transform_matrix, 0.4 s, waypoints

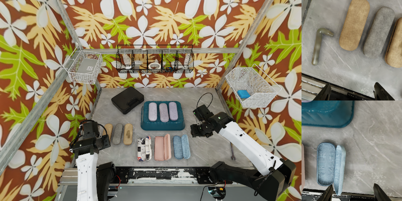R 206 -205 163, 23 6 -97, 7 -100 -4, 58. L 146 353 157, 39 16 -91, 35 -94 -2, 59. Camera -117 63 864, 64 1 -77, 0 -100 -1
right matrix: 0.971 0.075 0.228 0.206 0.064 -0.996 0.055 -0.205 0.231 -0.039 -0.972 0.163; gripper: 0.058
left matrix: 0.855 0.346 0.386 0.146 0.308 -0.938 0.159 0.353 0.417 -0.017 -0.909 0.157; gripper: 0.059

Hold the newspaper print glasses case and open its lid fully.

right matrix: 0.961 0.163 0.223 0.206 0.151 -0.986 0.071 -0.246 0.231 -0.034 -0.972 0.169; gripper: 0.060
left matrix: 0.875 0.259 0.409 0.146 0.236 -0.966 0.107 0.354 0.422 0.003 -0.906 0.170; gripper: 0.060
